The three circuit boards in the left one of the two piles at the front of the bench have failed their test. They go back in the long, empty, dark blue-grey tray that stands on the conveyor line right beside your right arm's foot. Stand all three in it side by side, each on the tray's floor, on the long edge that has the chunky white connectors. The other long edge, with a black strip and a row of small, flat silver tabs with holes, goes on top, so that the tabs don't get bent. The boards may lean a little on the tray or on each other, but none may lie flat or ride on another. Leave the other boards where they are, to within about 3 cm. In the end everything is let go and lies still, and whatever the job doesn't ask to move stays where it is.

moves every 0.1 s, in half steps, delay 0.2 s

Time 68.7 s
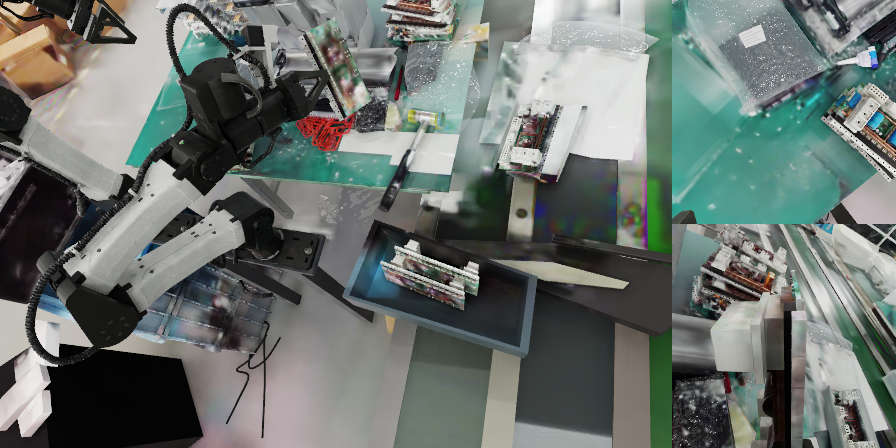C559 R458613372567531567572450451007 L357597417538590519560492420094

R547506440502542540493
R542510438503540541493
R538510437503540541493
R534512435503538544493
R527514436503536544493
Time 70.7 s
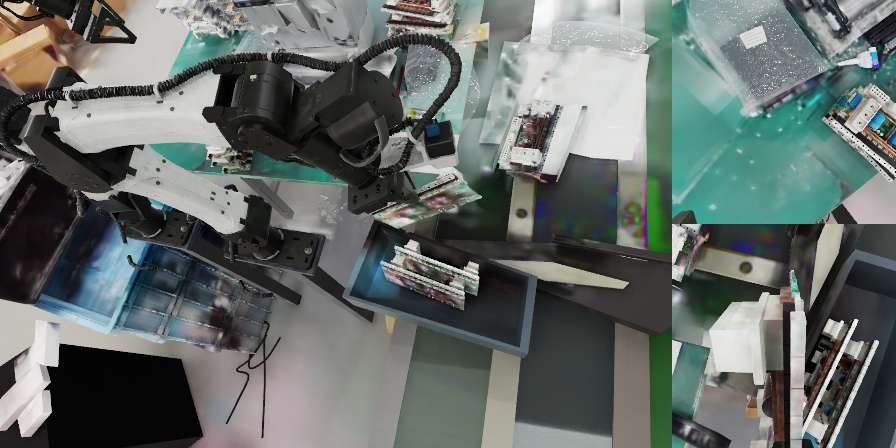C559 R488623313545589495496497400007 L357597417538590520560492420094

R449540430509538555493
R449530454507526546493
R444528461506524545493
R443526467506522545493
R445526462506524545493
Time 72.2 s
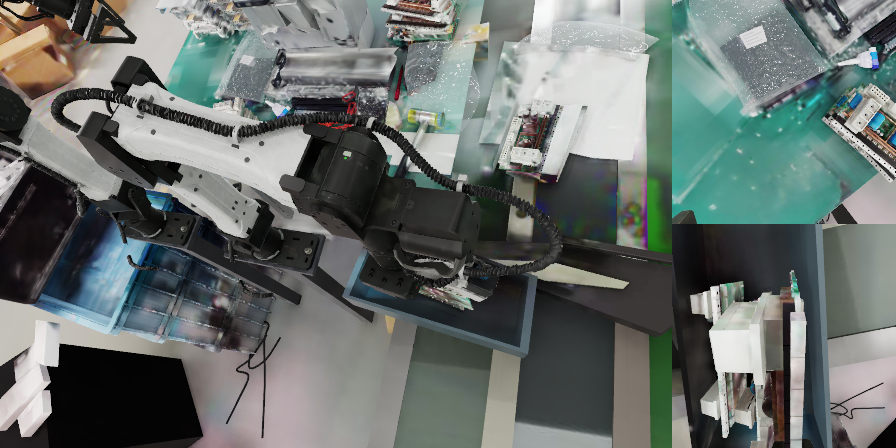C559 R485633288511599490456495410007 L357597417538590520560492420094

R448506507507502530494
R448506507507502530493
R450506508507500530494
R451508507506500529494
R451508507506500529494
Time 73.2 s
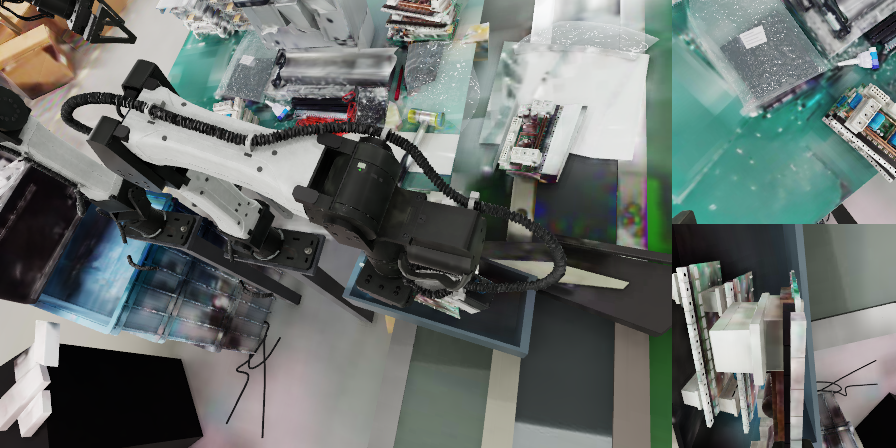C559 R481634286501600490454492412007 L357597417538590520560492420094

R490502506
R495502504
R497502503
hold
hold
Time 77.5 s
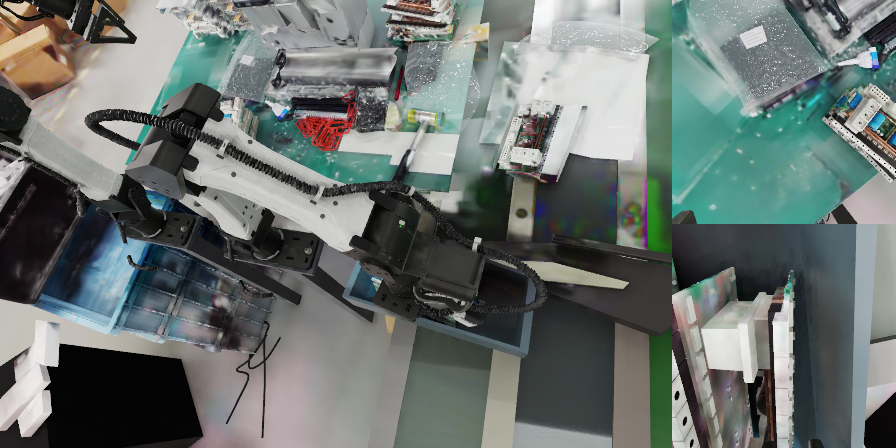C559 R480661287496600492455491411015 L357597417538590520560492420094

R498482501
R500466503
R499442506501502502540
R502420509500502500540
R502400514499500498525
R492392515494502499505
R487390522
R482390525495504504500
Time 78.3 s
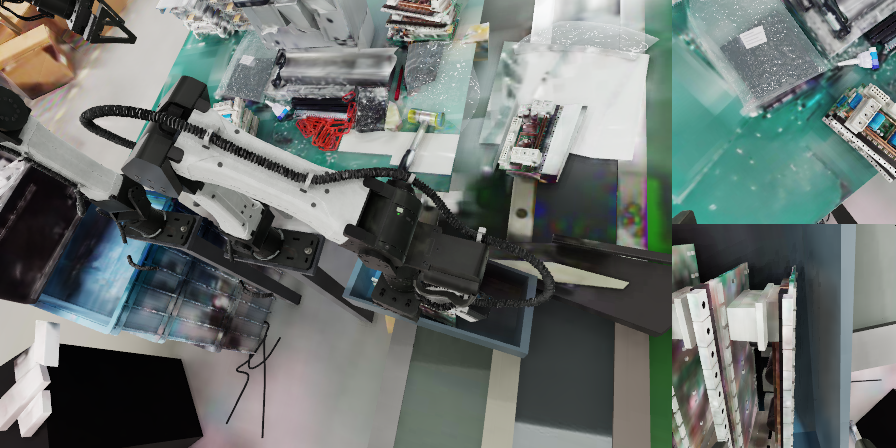C559 R480652288496600493456492411058 L357597417538590520560492420094

R479398525497504505500
R476404525497504505500
R476430518498504504500
R479452512497506503500
R481468508
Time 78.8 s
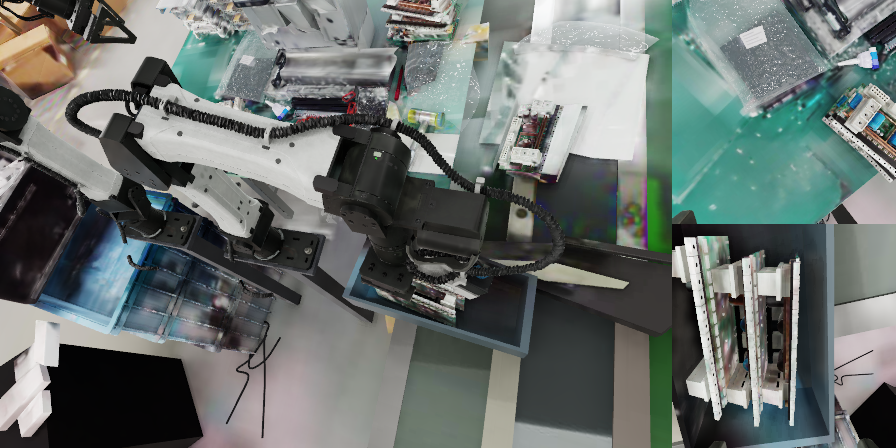C559 R481637291496599491456490411059 L357597417538590520560492420094

R488472505
R493472504
R494472505
R497476503
R498482501
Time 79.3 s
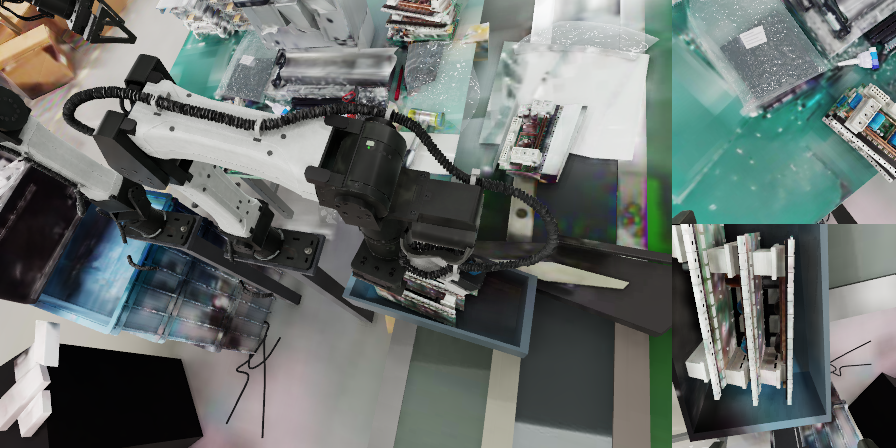C559 R478634292493599491455489411059 L357597417538590520560492420094

R500494500
hold
hold
hold
hold
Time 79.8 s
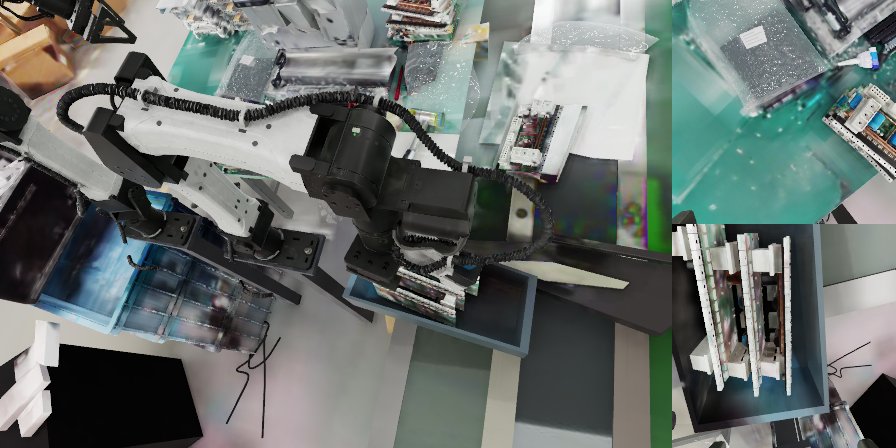C559 R478631293495599490454488412059 L357597417538590520560492420094

hold
hold
hold
hold
hold
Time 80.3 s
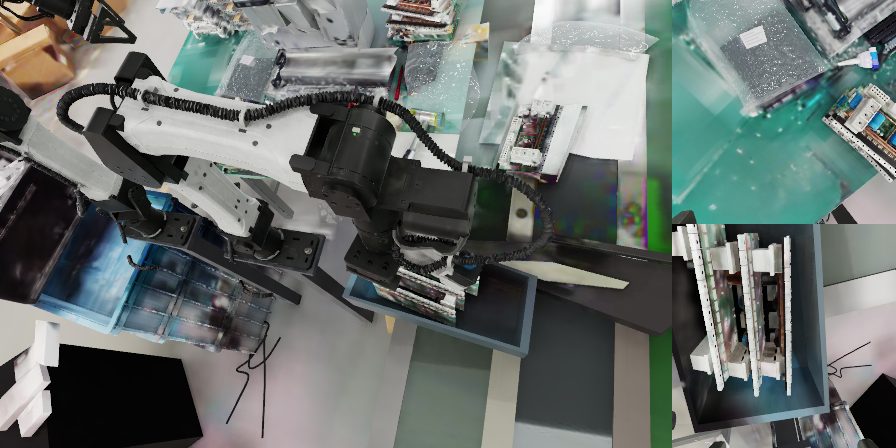C559 R478631293495599490454488412059 L357597417538590520560492420094

hold
hold
hold
hold
hold
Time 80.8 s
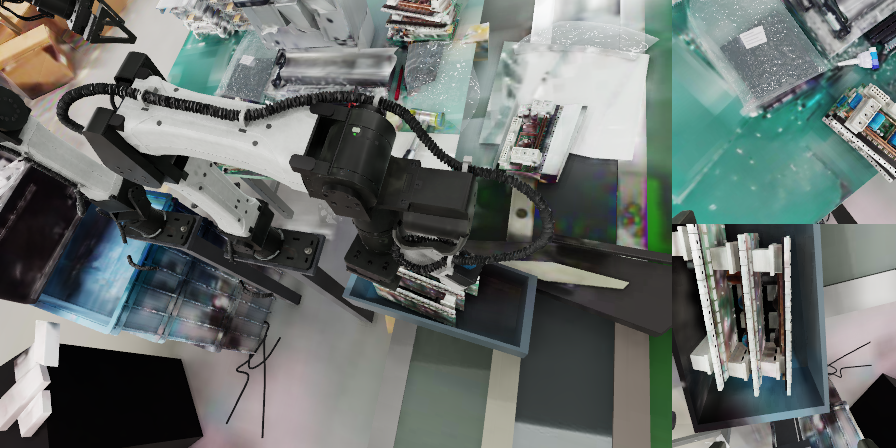C559 R478631293495599490454488412059 L357597417538590520560492420094

done
